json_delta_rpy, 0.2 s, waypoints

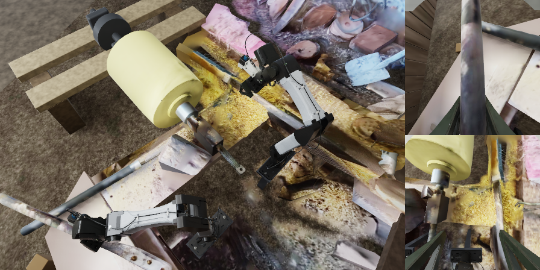R 272 -273 311, 49 1 -87, 1 -100 0, 92. L 286 576 170, 41 46 -79, 38 -87 -31, 35. Camera -100 377 1208, 34 -34 -88, -71 -71 0

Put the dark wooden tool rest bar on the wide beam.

{"right": {"position": {"x": 0.1, "y": 0.0, "z": 0.2}}, "left": {"position": {"x": -1.6, "y": 39.8, "z": 4.5}, "rotation": {"roll": 3.5, "pitch": -2.6, "yaw": 9.9}, "grip": 0.00}}
